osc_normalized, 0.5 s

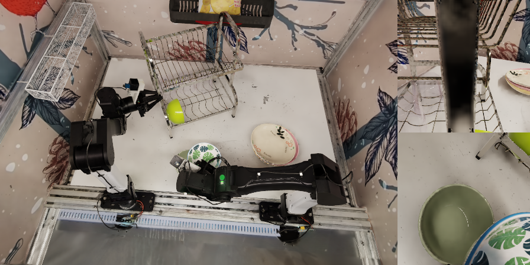R 101 60 149, 58 36 -73, 78 -51 36, 10. L 358 214 215, 43 -90 0, -90 -43 1, 18. Camera -176 32 951, 47 2 -88, 7 -100 1

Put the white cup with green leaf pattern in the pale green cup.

[0.058, 0.302, -0.091, 0.053, -0.018, -0.038, 1.00, 0.000, 0.000, 0.000, 0.000, 0.000, 0.000, 1.00]
